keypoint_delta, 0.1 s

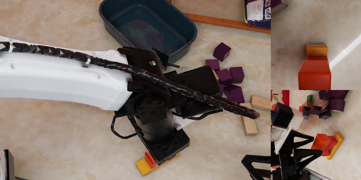R 190 536 198, -58 46 67, 49 86 -16, 44. L 53 619 280, 17 98 11, 51 1 -86, 48. Camera 699, 0 84 54, 100 0 0

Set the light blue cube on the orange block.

R500500500502503499498496501 L498489501502499495497500503
